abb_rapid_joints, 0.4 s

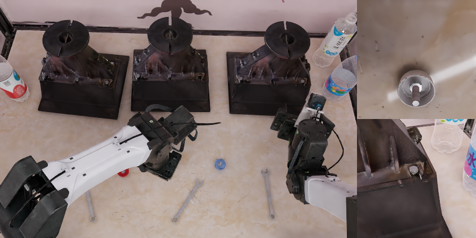R joints 4 89 25 42 19 7, 394 -335 113, 90 -27 -35, -29 -96 1, 93. L joints -47 110 81 -58 0 -22, 250 38 69, 5 -3 -100, -42 -91 1, 35. Camera 2 1 873, 43 -1 -90, 1 -100 2
T_ROB_R: MoveAbsJ [3.9,88.9,25.2,41.9,18.7,6.7], vmax, fine, tool0;
T_ROB_R: g_MoveTo 93.2;
T_ROB_L: MoveAbsJ [-47.2,110.2,81.2,-58.4,0.2,-21.6], vmax, fine, tool0;
T_ROB_L: g_MoveTo 34.8;

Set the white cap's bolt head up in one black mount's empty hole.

T_ROB_L: MoveAbsJ [-47.2,111.3,81.2,-59.9,0.6,-22.1], vmax, fine, tool0;
T_ROB_L: g_MoveTo 33.8;
